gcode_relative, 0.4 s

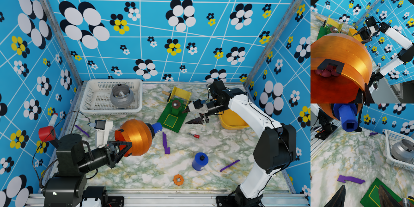R 318 -70 221, -12 89 -43, 95 23 21, 53. L 134 166 323, 53 -81 -25, -48 -53 70, 4. Camera -126 86 876, 62 -2 -78, -1 -100 2

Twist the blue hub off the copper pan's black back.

T1 G91 G1 X-9.6 Y40.1 Z40.7 A1.2 B-2.6 C9.6 S56.3
T2 G91 G1 X3.1 Y-2.7 Z-2.5 A-0.8 B1.4 C0.4 S0.0
